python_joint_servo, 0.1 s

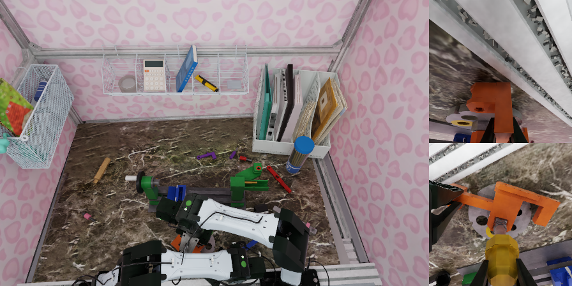R joints 66 104 89 -75 1 -88, 136 1 126, 1 0 -100, 43 90 0, 28. L joints -87 125 96 -77 -16 41, 63 -40 40, 25 29 -92, -76 65 1, 14. Camera -88 -45 979, 57 -3 -82, -5 -100 0
right.servo_j([1.158, 1.811, 1.551, -1.304, 0.016, -1.535])
right.gripper.move(0.028)
left.servo_j([-1.517, 2.186, 1.675, -1.349, -0.272, 0.719])
left.gripper.move(0.014)

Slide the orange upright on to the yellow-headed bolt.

right.servo_j([1.158, 1.811, 1.519, -1.283, 0.011, -1.533])
right.gripper.move(0.000)
left.gripper.move(0.000)
